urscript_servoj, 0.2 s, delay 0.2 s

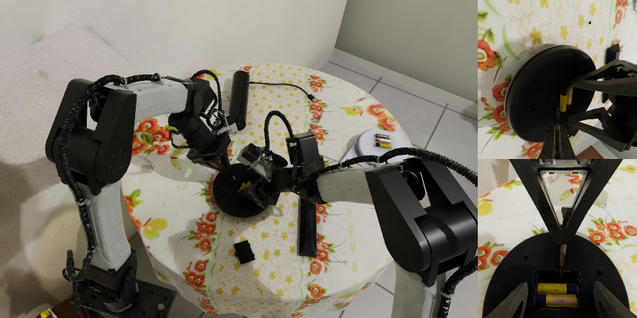R joints 35 115 61 10 -38 -33, 323 88 53, 10 83 -55, 99 -10 2, 66. L joints -6 108 75 -57 34 1, 331 142 79, -5 -56 -83, -10 -82 56, 5. Camera -113 -15 712, 60 17 -78, 27 -96 0
servoj([0.6193, 2.0069, 1.0590, 0.1752, -0.6679, -0.5696]) # right
rq_move(75) # right
servoj([-0.1008, 1.8784, 1.3119, -0.9914, 0.5967, 0.0153]) # left
rq_move(242) # left

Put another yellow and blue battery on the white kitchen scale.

servoj([0.6203, 2.0371, 1.0222, 0.1593, -0.6376, -0.5421]) # right
rq_move(71) # right
servoj([-0.1141, 1.8769, 1.3198, -1.0132, 0.5833, 0.0114]) # left
rq_move(255) # left
